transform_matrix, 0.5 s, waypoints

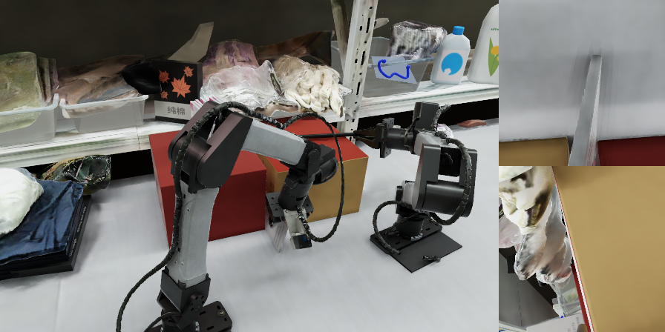R 232 -317 193, 88 45 -16, -22 9 -97, 12. L 133 -5 70, 35 0 -94, 19 98 7, 46. Camera -494 426 687, 75 -41 -52, -48 -88 0
right matrix: 0.423 -0.220 0.879 0.232 -0.888 0.093 0.450 -0.317 -0.181 -0.971 -0.156 0.193; gripper: 0.012
left matrix: -0.917 0.190 0.352 0.133 0.202 0.979 -0.002 -0.005 -0.345 0.069 -0.936 0.070; gripper: 0.046

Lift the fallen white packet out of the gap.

right matrix: 0.422 -0.221 0.879 0.232 -0.888 0.095 0.450 -0.317 -0.183 -0.971 -0.156 0.193; gripper: 0.036
left matrix: -0.915 0.190 0.355 0.132 0.203 0.979 -0.002 -0.004 -0.348 0.071 -0.935 0.071; gripper: 0.000
